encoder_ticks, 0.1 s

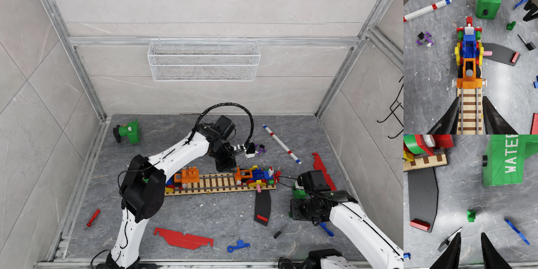R joints 6 59 32 -49 2 9, 191 -293 72, 25 -2 -97, -6 -100 0, 32. L joints -40 121 105 -52 22 42, 342 -62 142, 3 -52 -86, -100 -7 0, 36. Camera -120 65 888, 64 -1 -77, 0 -100 1
2119,2716,2410,1494,2076,2151,32,1594,3422,3244,1457,2293,2521,36

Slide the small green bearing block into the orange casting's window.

2114,2743,2408,1518,2075,2172,30,1594,3422,3244,1457,2293,2521,35
